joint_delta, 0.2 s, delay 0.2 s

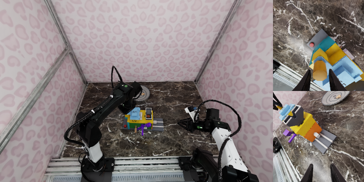R joints -18 51 36 -53 -55 -32, 204 -225 162, 44 72 -54, 57 -69 -45, 27. L joints -38 100 99 -86 -7 -81, 272 122 198, 11 7 -99, 68 -73 2, 34. Camera -140 64 874, 66 -1 -75, -2 -100 0

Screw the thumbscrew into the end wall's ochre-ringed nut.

R500500500500500500501 L497518511493471491499
